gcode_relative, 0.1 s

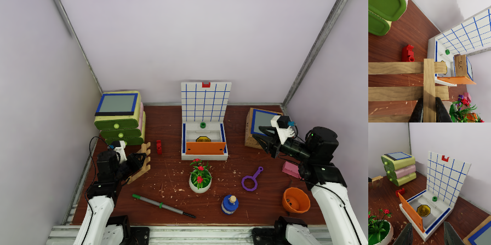R 292 -207 323, 68 70 -20, 73 -69 5, 37. L 277 245 169, 77 -44 -46, 7 -66 75, 14. Camera -117 54 883, 63 2 -78, 1 -100 -1

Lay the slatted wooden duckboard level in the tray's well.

T1 G91 G1 X-1.1 Y6.4 Z2.7 A-0.3 B-0.3 C1.5 S43.0
T2 G91 G1 X-0.6 Y-7.8 Z10.7 A-2.6 B-0.8 C-0.5 S0.0
